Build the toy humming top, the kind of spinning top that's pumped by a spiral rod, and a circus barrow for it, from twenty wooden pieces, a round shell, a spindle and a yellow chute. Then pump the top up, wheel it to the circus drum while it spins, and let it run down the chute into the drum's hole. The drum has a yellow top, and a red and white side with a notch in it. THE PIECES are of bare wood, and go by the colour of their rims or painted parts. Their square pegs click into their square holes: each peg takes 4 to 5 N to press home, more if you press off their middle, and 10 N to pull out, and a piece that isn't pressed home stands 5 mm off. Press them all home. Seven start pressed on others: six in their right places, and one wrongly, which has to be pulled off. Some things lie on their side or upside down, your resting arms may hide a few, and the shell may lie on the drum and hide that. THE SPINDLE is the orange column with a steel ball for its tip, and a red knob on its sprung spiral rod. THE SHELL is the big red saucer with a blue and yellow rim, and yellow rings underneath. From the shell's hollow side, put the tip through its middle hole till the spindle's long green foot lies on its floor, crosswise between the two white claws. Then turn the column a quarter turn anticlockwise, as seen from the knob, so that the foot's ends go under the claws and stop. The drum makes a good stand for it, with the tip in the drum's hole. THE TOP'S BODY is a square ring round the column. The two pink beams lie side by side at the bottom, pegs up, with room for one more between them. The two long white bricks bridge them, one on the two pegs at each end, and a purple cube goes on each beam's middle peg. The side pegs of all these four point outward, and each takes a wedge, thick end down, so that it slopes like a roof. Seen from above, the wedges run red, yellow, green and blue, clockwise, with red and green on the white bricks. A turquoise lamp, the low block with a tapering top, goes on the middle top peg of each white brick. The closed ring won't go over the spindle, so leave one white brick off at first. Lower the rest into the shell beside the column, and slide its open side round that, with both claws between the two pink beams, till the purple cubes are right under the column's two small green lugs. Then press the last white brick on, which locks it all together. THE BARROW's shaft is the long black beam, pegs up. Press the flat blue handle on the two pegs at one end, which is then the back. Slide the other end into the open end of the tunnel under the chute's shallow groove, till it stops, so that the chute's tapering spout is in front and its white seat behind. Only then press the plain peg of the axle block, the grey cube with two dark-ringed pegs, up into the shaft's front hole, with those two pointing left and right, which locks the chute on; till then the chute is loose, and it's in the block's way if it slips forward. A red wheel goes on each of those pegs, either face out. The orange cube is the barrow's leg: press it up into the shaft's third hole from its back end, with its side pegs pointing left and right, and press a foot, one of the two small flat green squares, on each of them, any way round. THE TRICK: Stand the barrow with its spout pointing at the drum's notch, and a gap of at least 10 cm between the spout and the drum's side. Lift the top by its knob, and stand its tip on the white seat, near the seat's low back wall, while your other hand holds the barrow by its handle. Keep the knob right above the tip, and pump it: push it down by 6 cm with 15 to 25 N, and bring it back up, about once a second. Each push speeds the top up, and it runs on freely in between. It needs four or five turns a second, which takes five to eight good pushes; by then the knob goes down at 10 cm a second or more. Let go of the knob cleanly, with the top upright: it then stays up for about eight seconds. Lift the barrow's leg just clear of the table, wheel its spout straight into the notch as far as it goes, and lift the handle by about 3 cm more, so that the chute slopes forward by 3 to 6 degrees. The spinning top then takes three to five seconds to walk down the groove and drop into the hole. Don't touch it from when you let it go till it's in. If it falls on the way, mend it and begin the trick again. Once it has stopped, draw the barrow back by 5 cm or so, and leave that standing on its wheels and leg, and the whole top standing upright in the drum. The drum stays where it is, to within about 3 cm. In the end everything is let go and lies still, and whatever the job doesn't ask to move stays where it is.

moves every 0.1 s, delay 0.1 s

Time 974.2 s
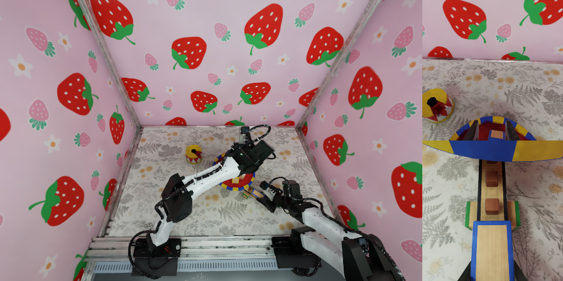C551 R561718333441567545560500580031 L532659376488541591599506511025

L503448501516494482490
L503448501516494482490
L503448501516494483490
L503448500516494483490
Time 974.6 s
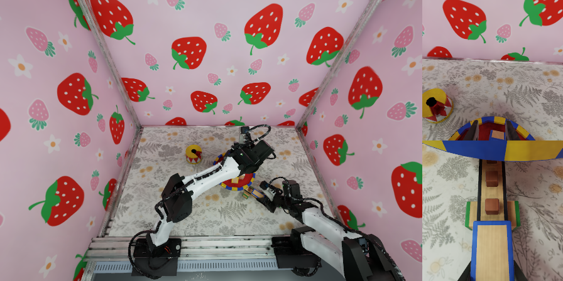C551 R561718333441567545560500580031 L532659376488540591599505511025

L503448500516494483490
L502450501515495484490
L500455501513495486490
L497463502510496489490
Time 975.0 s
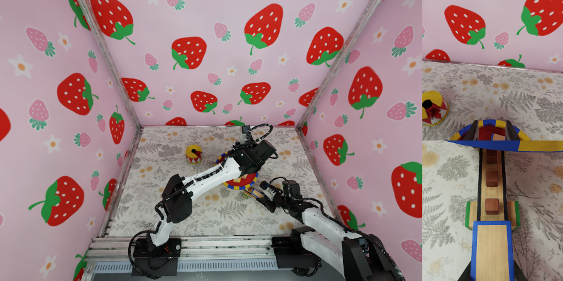C551 R561718333441567545560500580031 L534653376489534593599497513025

L496473501507497492490
L495482500504499495490
L496489499502500497490
L497494499
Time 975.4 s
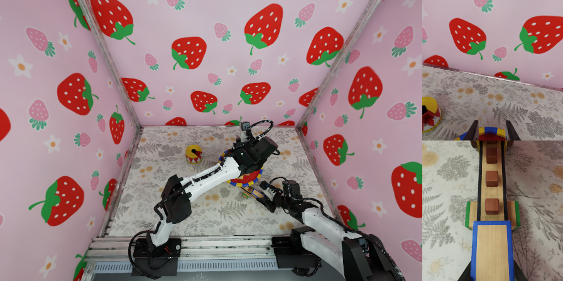C551 R561718333441567545560500580031 L533646376488529595598489516025

hold
L501506500
L502510501497501503490
L503510501497501503490
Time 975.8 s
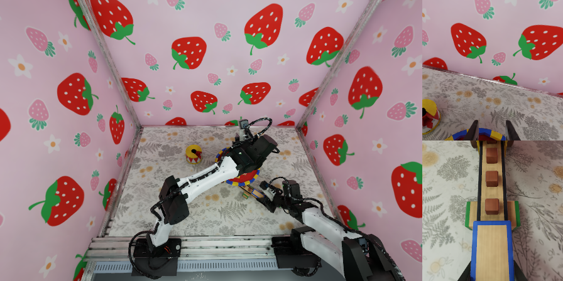C551 R561718333441567545560500580031 L532644376488527596598486516025

L503510501497501503490
L503510500497501503490
L503509500498501502490
L503508501498501502490
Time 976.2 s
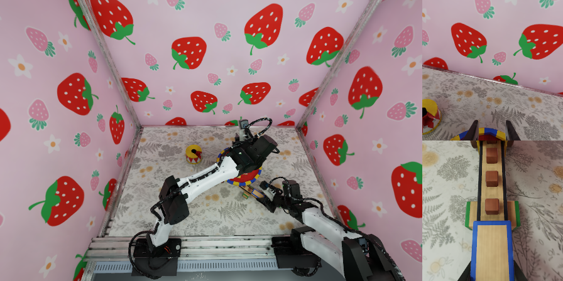C551 R561718333441567545560500580031 L532644376488528595598487516025

L503507501
L503507501
L504507501
L504506501
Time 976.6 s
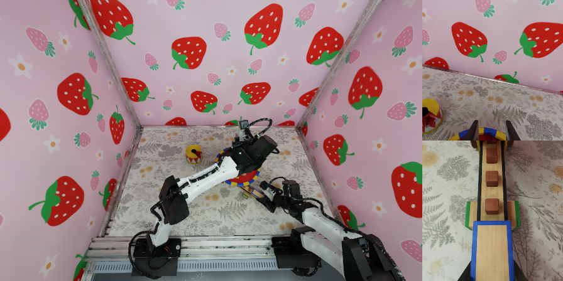C551 R561718333441567545560500580031 L532644375488528595598488516025

L503505501
L502503501
hold
hold
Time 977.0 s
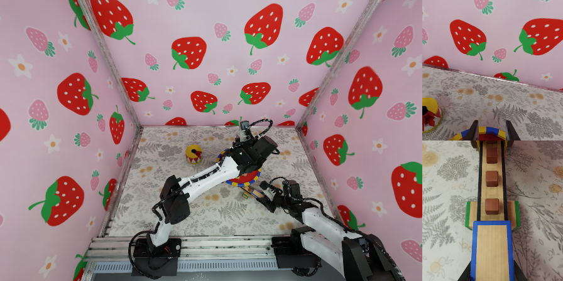C551 R561718333441567545560500580031 L533646376488529595598489515025

hold
hold
hold
hold
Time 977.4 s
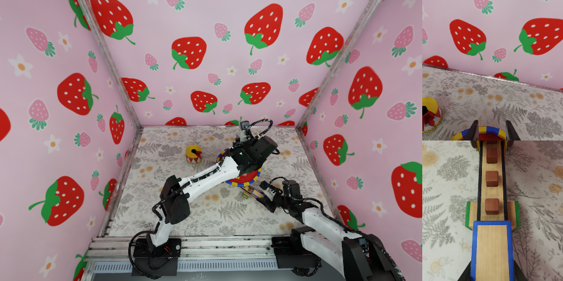C551 R561718333441567545560500580031 L533646376488529595598489515025

hold
hold
hold
hold
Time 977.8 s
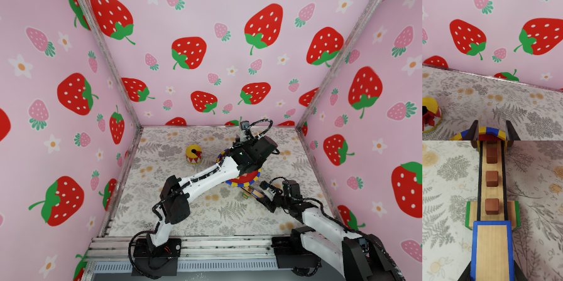C551 R561718333441567545560500580031 L533646376488529595598489515025

hold
hold
hold
hold
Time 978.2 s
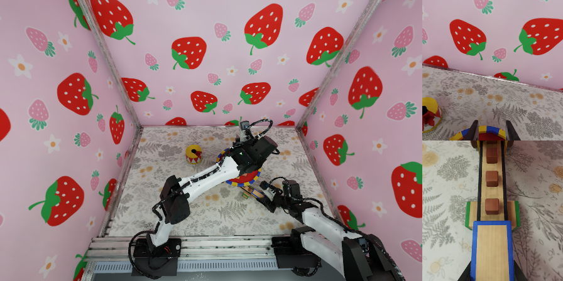C551 R561718333441567545560500580031 L533646376488529595598489515025

hold
hold
hold
hold
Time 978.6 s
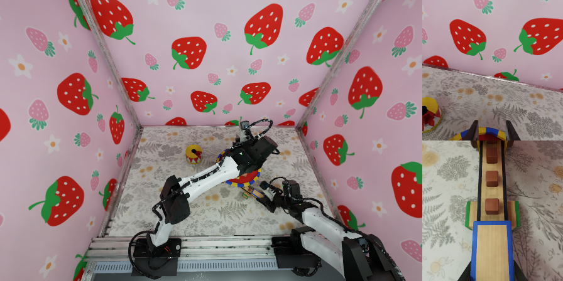C551 R561718333441567545560500580031 L533646376488529595598489515025

hold
hold
hold
hold
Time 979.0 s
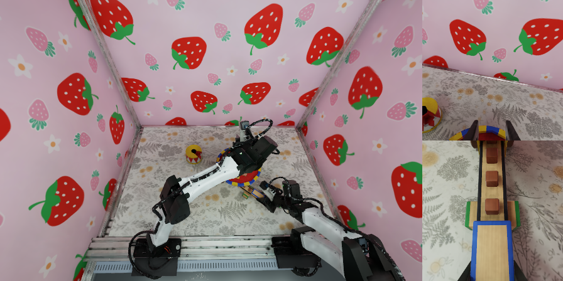C551 R561718333441567545560500580031 L533646376489529595598489515025

hold
hold
hold
hold
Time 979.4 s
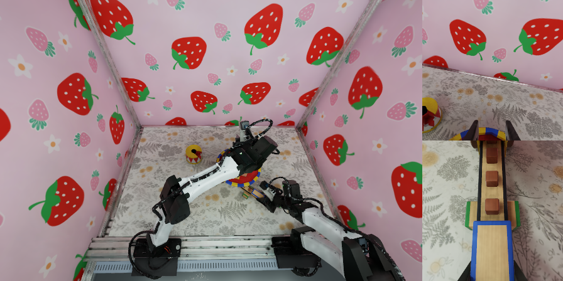C551 R561718333441567545560500580031 L533646376489529595598489515025

hold
hold
hold
hold
hold
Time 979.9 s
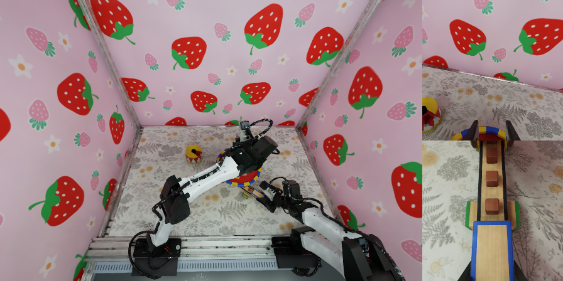C551 R561718333441567545560500580031 L533646376489529595598489515025

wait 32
L499501499
L499502498
L497505495
L495508492
L493511489
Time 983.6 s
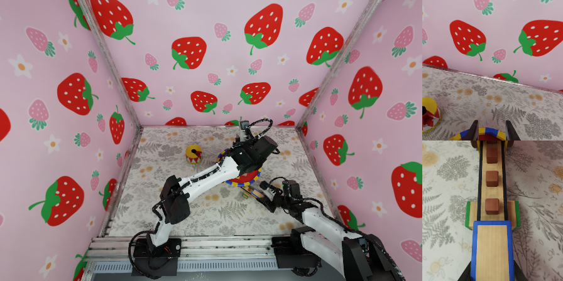C551 R561718333441567545561500580031 L533646376488529595598488516025

L492511487
L492504487
L492499488
L491498488
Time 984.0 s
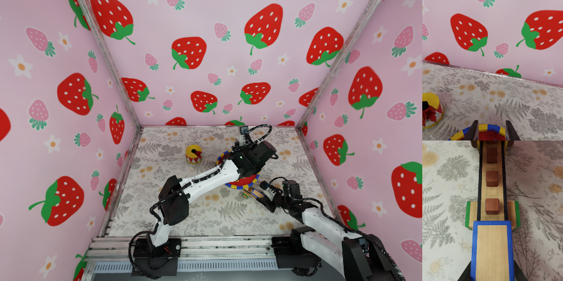C551 R561718333441567545561500580031 L532651374488530595598491515025

L492500489
L493502491
L494503493
L494502494
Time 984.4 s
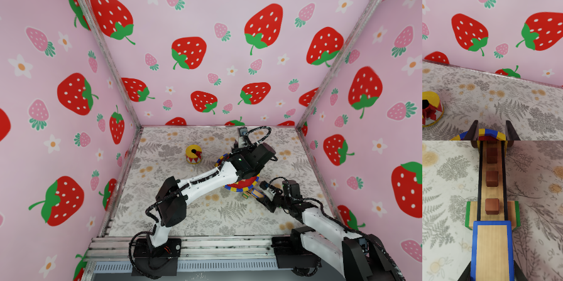C551 R561718333441567545561500580031 L532652372488529595598489516025

L494501494
L494498494
L493498494
L493499493
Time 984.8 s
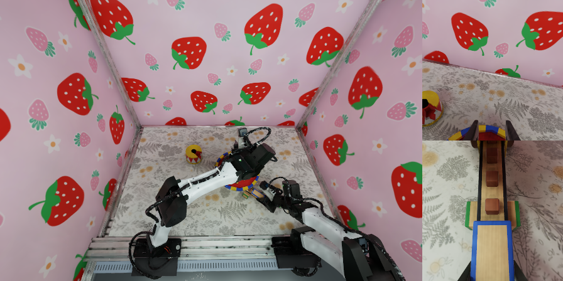C551 R561718333441567545561500580031 L532652373488529595598488516025

L493499493
L495498495
L497499497
L498501499
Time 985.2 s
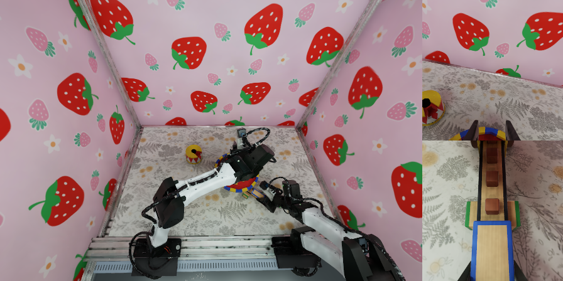C551 R561718333441567545561500580031 L530651371489529595598488515025

L499503499
L501504500
L501503500
L501503500
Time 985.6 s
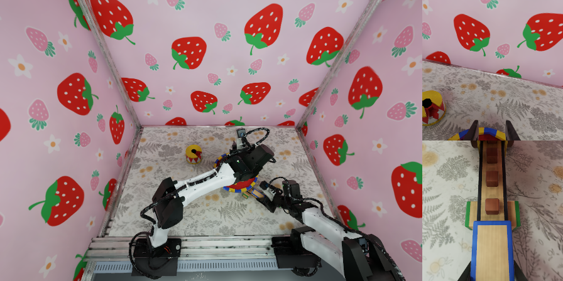C551 R562718333441567545561500580031 L530651371488529595598488515025

L501503500
L501502500
L501502500
L501502500
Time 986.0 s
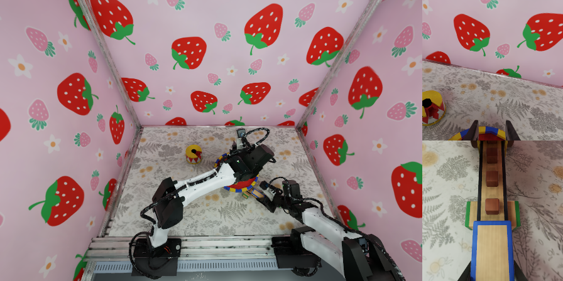C551 R562718333441567545561500580031 L530651371488529595598488515025

L501502500
L500502501
L500502501
L500502501
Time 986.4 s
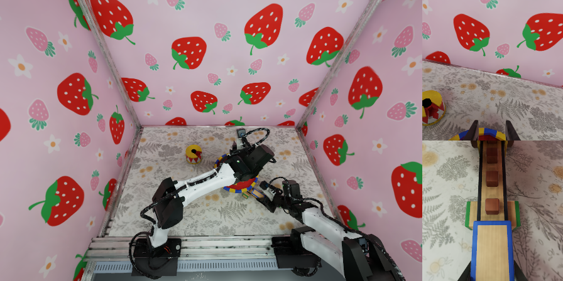C551 R562718333441567545561500580031 L530651371489529595598488515025

L500502501
L500502501
L500502501
L500502501
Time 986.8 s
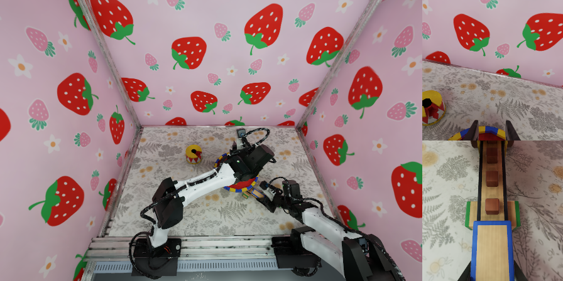C551 R562718333441567545561500580031 L530651371489529595598488515025

hold
hold
hold
hold
